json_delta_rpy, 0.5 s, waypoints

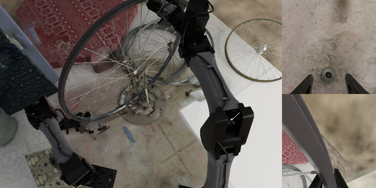R 602 80 752, 74 67 2, 40 -47 79, 20. L 286 432 38, 46 -45 -77, -77 -63 -9, 57. Camera 42 28 1194, 40 8 -91, 21 -98 0

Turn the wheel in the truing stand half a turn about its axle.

{"right": {"position": {"x": 85.4, "y": -83.1, "z": -117.9}, "rotation": {"roll": 14.0, "pitch": 22.2, "yaw": -1.0}, "grip": 0.16}, "left": {"position": {"x": -20.6, "y": -0.6, "z": 23.0}, "rotation": {"roll": -2.3, "pitch": 4.7, "yaw": -0.5}, "grip": 0.63}}
